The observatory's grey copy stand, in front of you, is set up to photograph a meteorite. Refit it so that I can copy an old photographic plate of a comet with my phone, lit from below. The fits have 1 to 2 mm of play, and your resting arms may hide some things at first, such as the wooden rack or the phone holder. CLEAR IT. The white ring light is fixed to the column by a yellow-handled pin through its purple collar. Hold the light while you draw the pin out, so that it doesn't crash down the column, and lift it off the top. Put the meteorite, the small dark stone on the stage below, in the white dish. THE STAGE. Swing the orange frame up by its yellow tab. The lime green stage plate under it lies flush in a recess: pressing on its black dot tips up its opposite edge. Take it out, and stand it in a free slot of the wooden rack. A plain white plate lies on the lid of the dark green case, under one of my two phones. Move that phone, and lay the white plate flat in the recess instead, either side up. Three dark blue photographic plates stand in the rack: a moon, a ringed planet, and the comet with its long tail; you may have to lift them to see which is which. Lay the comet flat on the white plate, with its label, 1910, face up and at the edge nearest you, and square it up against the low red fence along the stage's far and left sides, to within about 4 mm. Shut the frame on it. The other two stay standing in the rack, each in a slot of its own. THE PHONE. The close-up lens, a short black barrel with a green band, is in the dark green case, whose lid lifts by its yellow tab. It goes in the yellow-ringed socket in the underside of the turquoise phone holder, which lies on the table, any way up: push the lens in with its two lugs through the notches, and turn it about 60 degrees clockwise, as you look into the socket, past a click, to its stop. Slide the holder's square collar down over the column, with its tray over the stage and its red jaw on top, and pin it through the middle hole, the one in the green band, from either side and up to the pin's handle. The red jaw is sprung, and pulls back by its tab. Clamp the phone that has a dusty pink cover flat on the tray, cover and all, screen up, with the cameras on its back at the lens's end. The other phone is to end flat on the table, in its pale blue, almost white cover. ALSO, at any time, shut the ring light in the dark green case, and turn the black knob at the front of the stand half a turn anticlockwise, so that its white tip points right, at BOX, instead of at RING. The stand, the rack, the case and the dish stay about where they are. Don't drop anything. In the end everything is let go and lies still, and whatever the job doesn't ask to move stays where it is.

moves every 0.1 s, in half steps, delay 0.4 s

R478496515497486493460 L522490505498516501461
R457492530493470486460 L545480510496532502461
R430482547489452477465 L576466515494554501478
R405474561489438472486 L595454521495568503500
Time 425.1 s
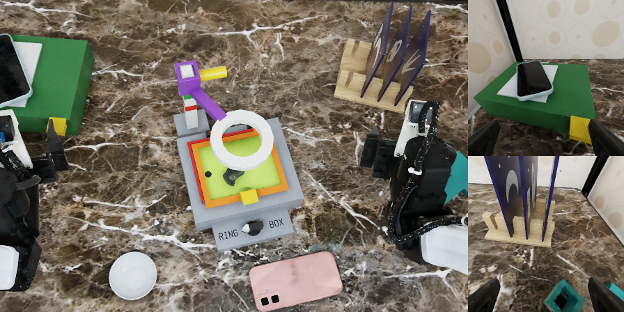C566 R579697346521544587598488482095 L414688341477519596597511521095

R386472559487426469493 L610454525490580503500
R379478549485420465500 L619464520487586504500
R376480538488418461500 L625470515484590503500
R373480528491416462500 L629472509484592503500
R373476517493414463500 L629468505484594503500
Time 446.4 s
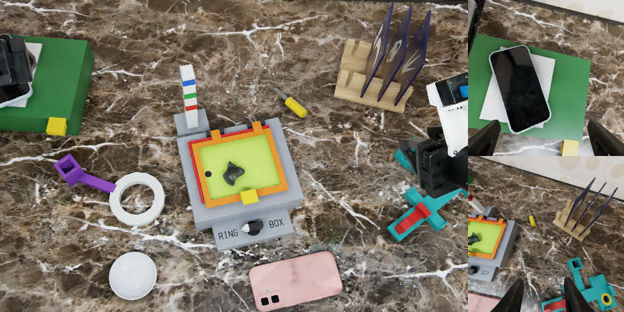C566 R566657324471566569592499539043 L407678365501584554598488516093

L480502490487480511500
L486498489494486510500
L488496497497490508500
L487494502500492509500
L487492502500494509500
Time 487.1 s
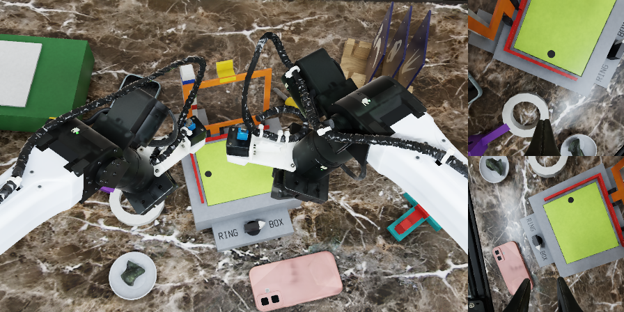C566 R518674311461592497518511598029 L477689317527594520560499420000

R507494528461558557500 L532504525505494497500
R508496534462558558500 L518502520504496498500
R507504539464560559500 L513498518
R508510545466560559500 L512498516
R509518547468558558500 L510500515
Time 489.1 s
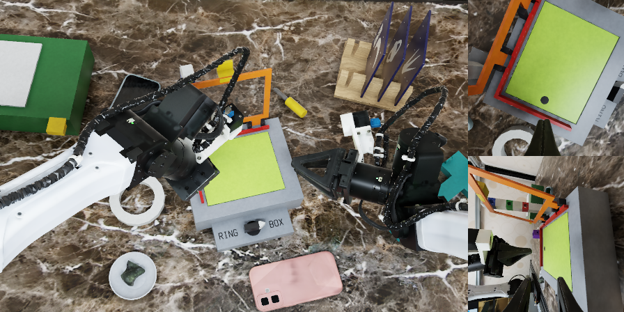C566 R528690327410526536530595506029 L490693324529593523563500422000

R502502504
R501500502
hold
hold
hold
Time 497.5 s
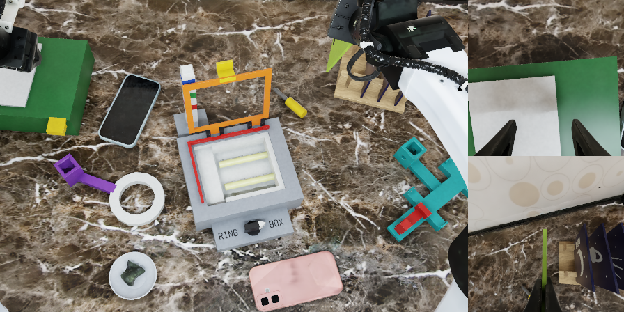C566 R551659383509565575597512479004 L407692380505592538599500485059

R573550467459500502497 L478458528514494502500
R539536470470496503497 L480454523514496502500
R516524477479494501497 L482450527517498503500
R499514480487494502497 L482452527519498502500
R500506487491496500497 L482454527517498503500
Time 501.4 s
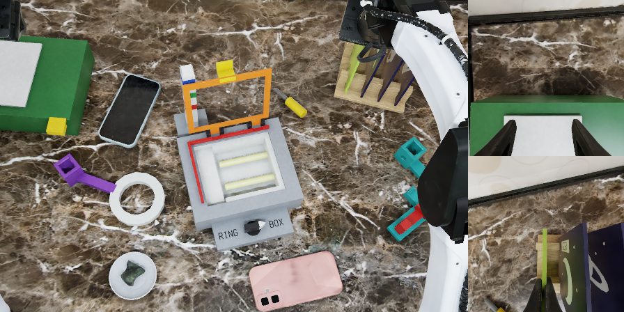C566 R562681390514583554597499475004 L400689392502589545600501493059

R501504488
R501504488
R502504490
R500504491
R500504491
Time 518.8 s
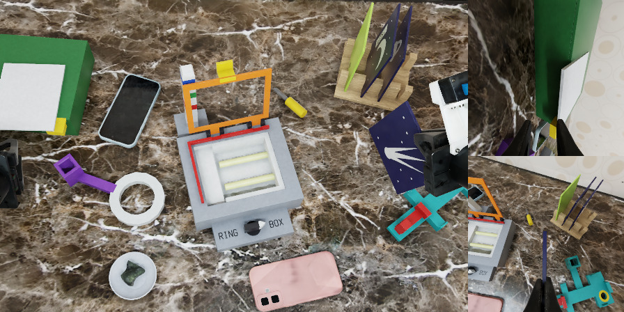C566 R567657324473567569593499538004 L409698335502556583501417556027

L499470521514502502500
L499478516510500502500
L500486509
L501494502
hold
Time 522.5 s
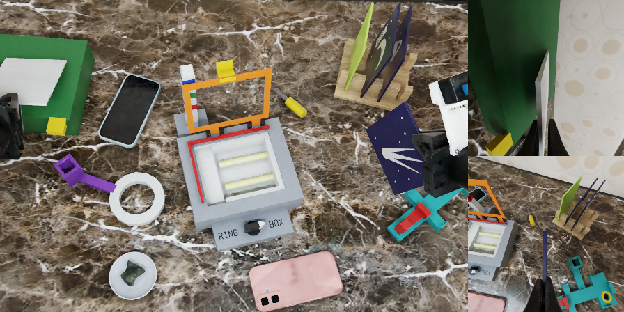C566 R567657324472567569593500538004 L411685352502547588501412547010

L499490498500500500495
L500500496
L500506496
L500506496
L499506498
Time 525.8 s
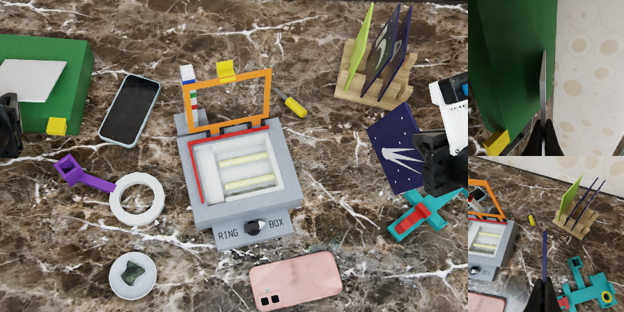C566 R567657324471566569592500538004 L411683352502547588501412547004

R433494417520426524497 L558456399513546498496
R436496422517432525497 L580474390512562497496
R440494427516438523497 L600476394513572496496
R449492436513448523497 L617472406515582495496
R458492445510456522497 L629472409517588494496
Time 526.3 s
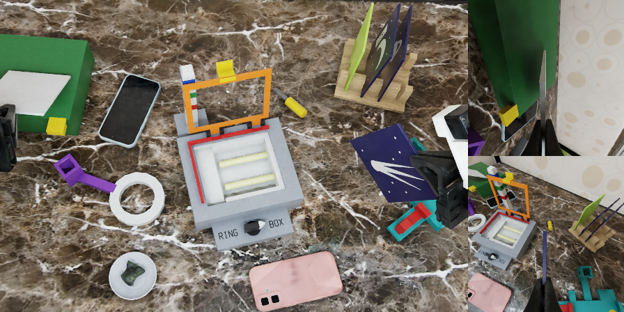C566 R563654313449555566579499561004 L414679342509551585505414551004

R468490462507470519497 L637474416517594494496
R479488475503482516497 L645476419517596494496
R486488485501490515497 L653474435518600491496
R488488488500494513497 L655468452520598490496
R491488491497496512497 L648460493522590490496
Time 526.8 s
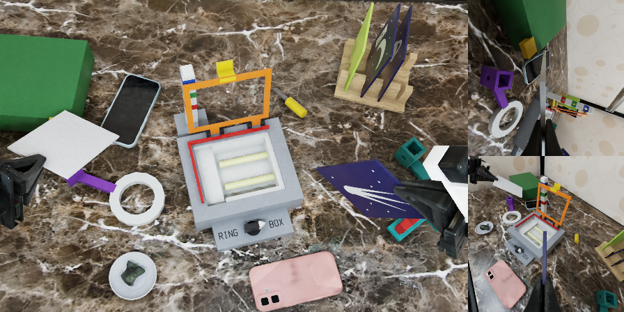C566 R555653303427546551556497583004 L432679320545550574522414545004

R492490493495498513497 L644454531525580488496
R493490495496498511497 L627458561529554486496
R496492497497500508497 L617464577535530485496
R497494499 L620476578535518485496
R500500500500500500497 L500500500500500500496
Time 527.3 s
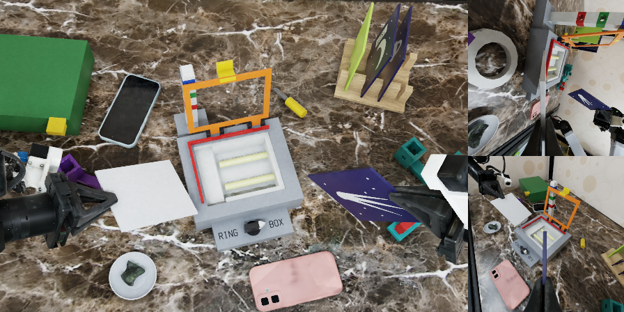C566 R554653301423543548552497586004 L461682308580551531542414530004

R500500500 L500500500500500500496
L465496483498492501496
L472496487498492501496
L487498495
L499488507505500497496
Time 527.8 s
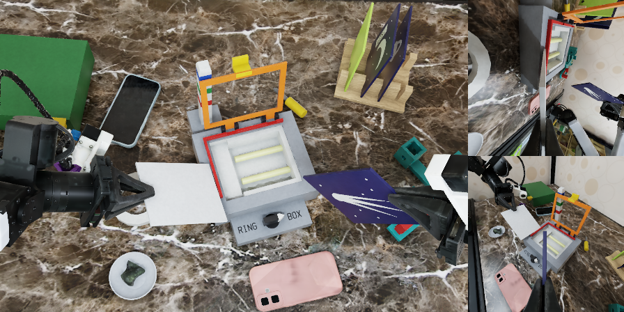C566 R553652301421540547551500586004 L471684311585550517546415525004

L500482513512500497496
L502480517512500497496
L502480519513500496496
L502480519513500496496
L502480519512500497496
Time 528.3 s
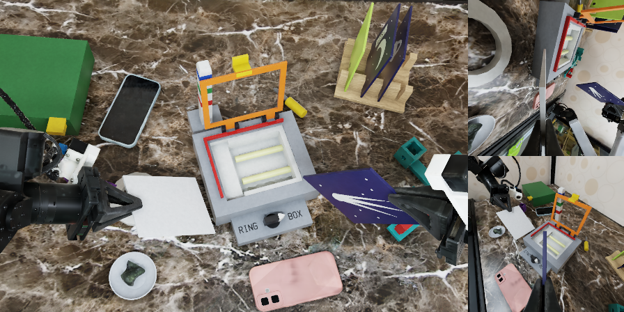C566 R553652301421540547551500586004 L467686307583554516547418533004

L502482514509500496496
L504484509507500497496
L503486507505500497496
L504490503
L503494501
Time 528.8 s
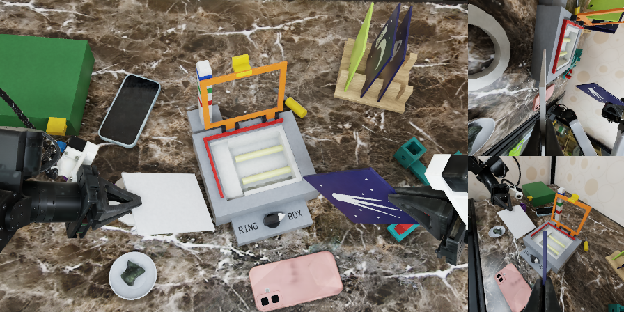C566 R553652301421540547551500586004 L466686308583553518547417530004

hold
hold
hold
hold
hold
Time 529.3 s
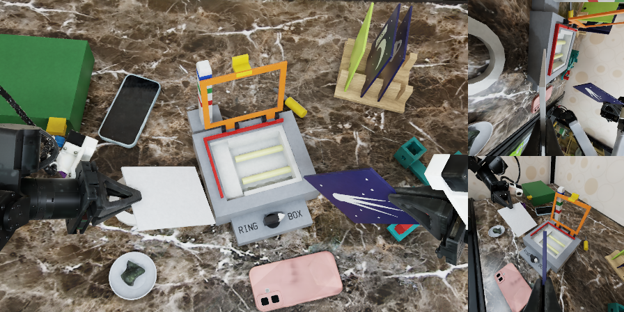C566 R553652301422541547551500586004 L467684309583552520546416527004

L501486497502502495496
L501472497505502493496
L504452498512504488496
L505440502515504484496
L528460517514502482496
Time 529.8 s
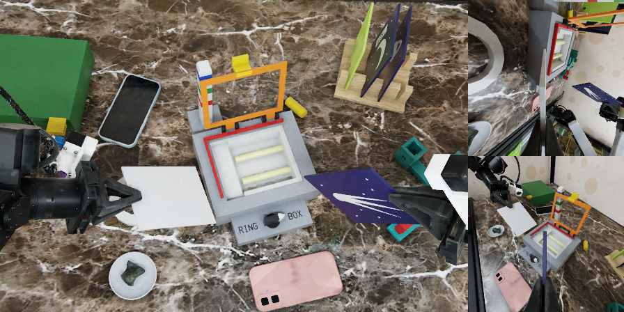C566 R553652301422541547551499586004 L467684309583551520546415528004

L552484530514502482496
L571510546513502485496
L578534551509500487496
L575540559510496489496
L572536565514492489496
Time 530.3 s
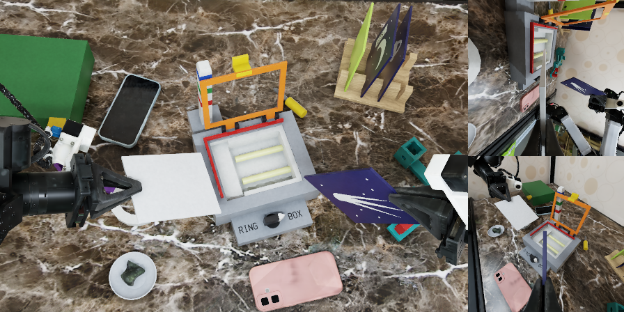C566 R553652301422541547551499586004 L469675311588542522539410519004

L567530565517490490496
L564526563516488492496
L557522559515488495496
L555516558516488497496
L549514556516488497496
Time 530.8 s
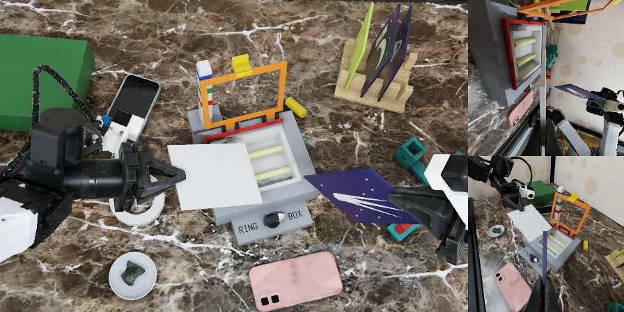C566 R553652301422541547551499586004 L485681317592534518532406516004

L547518551513488498496
L529516537509488500496
L514510529509488500496
L501504521509490500496
L499506521507490501496
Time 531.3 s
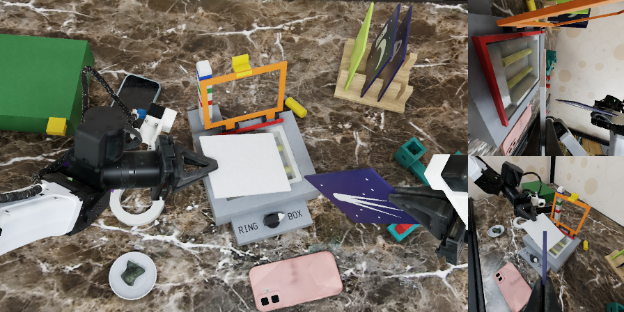C566 R553652301422541547551499586004 L497687324593531519529405513004

L497510517505492502496
L497510517504492503496
L498510514504492503496
L498506510503494501496
L500502504
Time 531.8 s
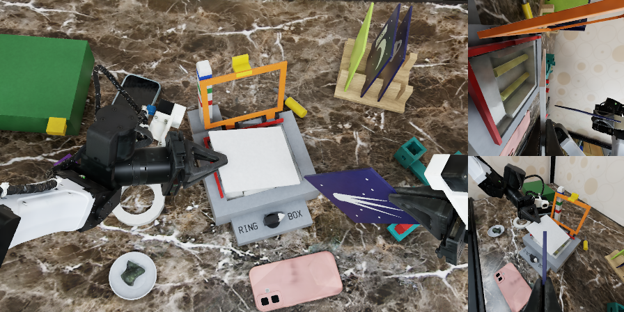C566 R553652301422541547551499586004 L500687326593530521528405511004

hold
L501502497
L500504496
L500506496
L500506496
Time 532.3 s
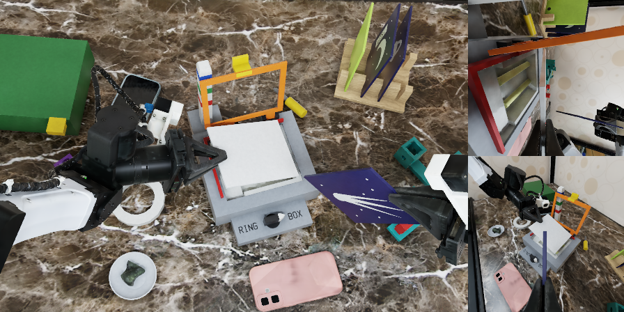C566 R553652301422541547551499586004 L500688329592530525528405510004

L500504496
L500502496
L500502496
L500502496
L498502496
L498502496
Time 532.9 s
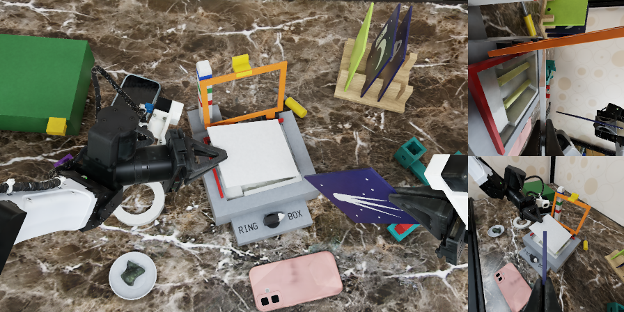C566 R553652301422541547551499586004 L500688329592530525528405510004

L498502496
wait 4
L501506497497500499496
L505512496495500498496
L505518496495500498496
L505522497
L504522500
L504518500
L504508503
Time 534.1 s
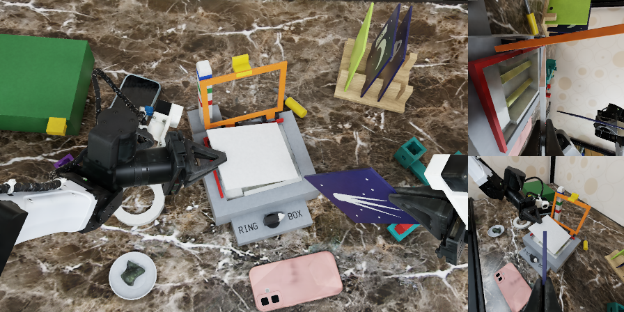C566 R553652301422541547551499586004 L500689328592530525528405512004

L503506501
L501506502
L502506504
L501504506
L499504507
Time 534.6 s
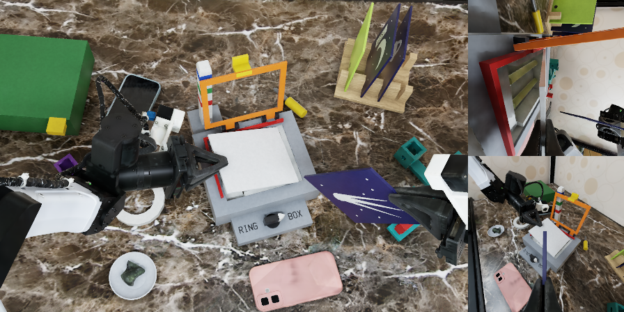C566 R553652301422541547551499586004 L500692328592530525528405513004

L498504510
L499504512
L501504511
L501504511
L502504508
L502504508504500503496
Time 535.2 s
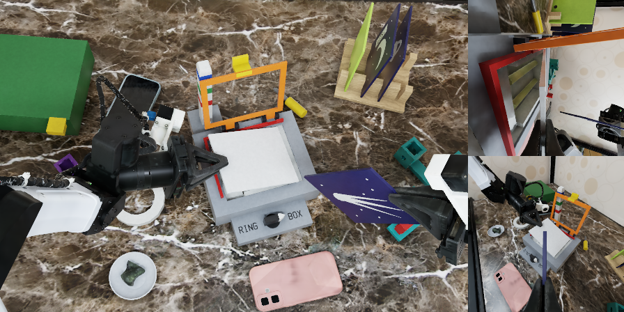C566 R553652301422541547551499586004 L500693328592530524528405512004

L503504507506500504496
L506506504509500505496
L509506505506500504496
L510506506506498504496
L514506506504498505496
L517506507
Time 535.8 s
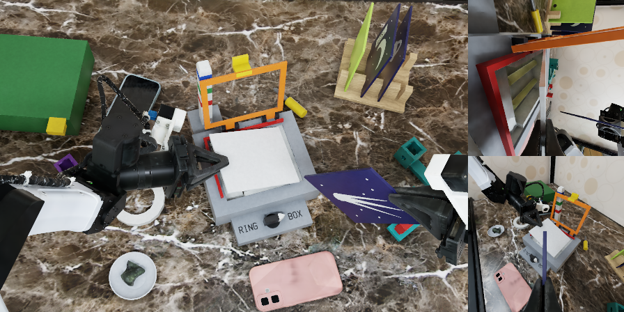C566 R553652301422541547551499586004 L500693328592530524528405511004

L513506509
L507506510
L503506510502496504496
L503506510
L503506510
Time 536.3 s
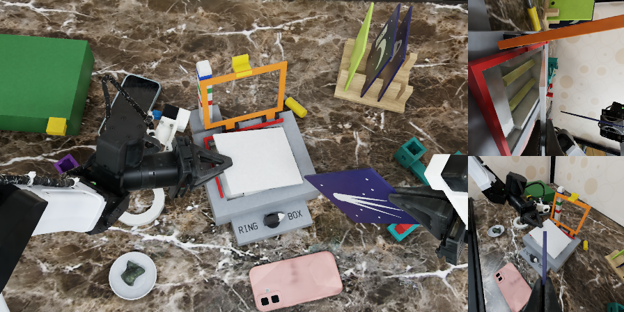C566 R553652301422541547551499586004 L502692328593529523528404509004

L503506510
L502506508
L502506508
L502506508
L502506508
L502502508
L501498506
L501494506
L501488506
L495482504
L492474502499496503496
L486470498
L482464495
L487470495
L490478494
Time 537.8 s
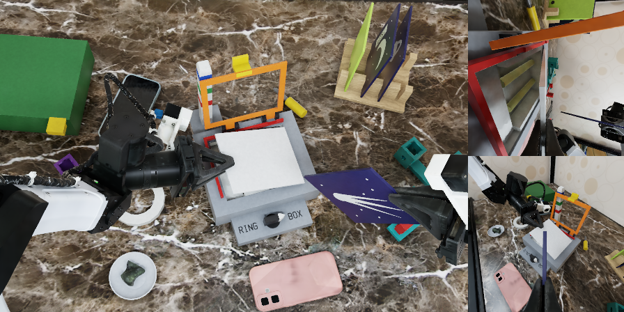C566 R553652301422541547551499586004 L503692328592530523529405509004

L491490495
L492494497
L492494497
L492494497
L494494496
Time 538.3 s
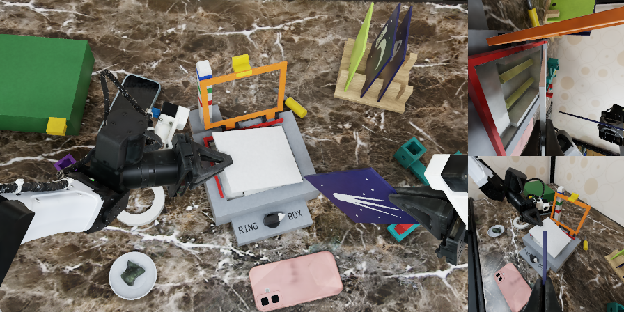C566 R553652301422541547551499586004 L502690327592532524530405511004

L492494497
L494492496
L494492496
L496488500
L496486502
L498486501
L502488499
L503490496
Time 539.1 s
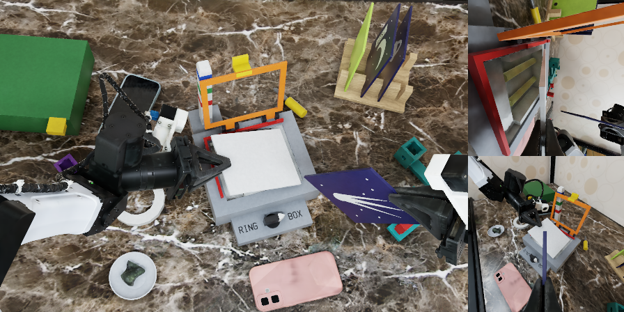C566 R553652301422541547551499586004 L501691327591532524531405511004

L503492496
L501496497
hold
hold
hold
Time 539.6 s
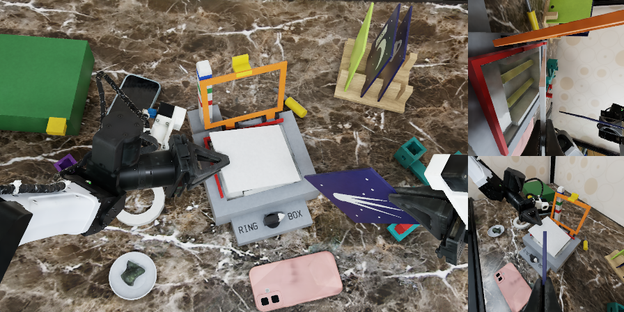C566 R553652301422541547551499586004 L501690327592531525530405510004

hold
hold
hold
L499508503495500498496
L498514505492500497496
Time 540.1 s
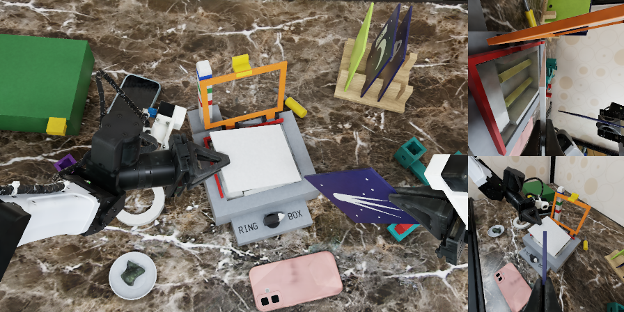C566 R553652301422541547551499586004 L501689327592531525529405509004

L498520505492500497496
L497526508493498499496
L498532505493498499496
L498534505494498501496
L497528504494498501496
L497524504494498501496
L497522504494498501496
L496522506494498501496
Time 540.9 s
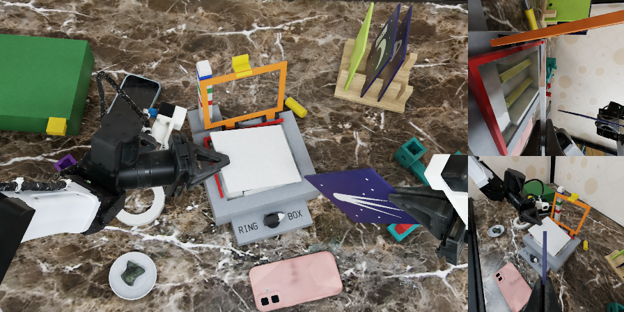C566 R553652301422541547551499586004 L501690327593529524528404510004

L495524509494498501496
L494524512494498501496
L496522511494498501496
L497518512494498501496
L499514512
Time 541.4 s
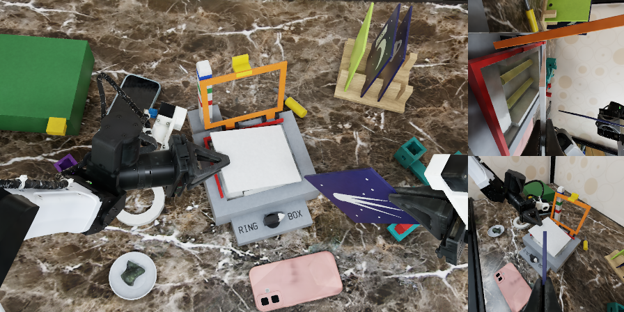C566 R553652301422541547551499586004 L501691328593529524527404509004

L499514512
L503514510498500501496
L503516507499500503496
L505516506504498503496
L506512504506498504496
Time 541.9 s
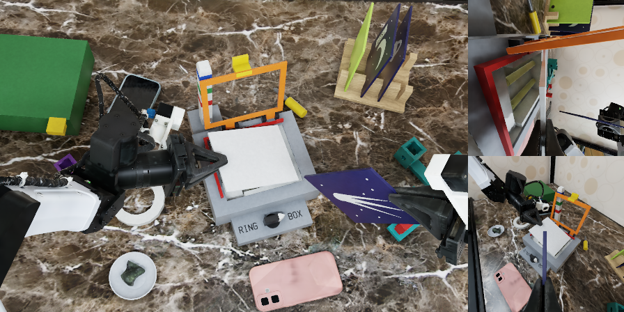C566 R553652301422541547551499586004 L500692328592529524527404510004

L511508504508498503496
L512510507505498502496
L516510506
L519512507
L514508506
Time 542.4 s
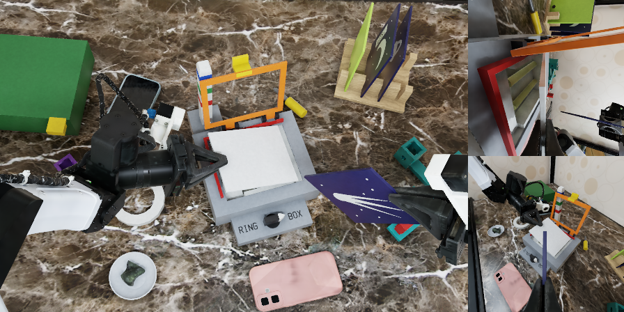C566 R553652301422541547551499586004 L500692329592529524528404510004

L512508507
L508510507
L508510507
L508510507
L507510505
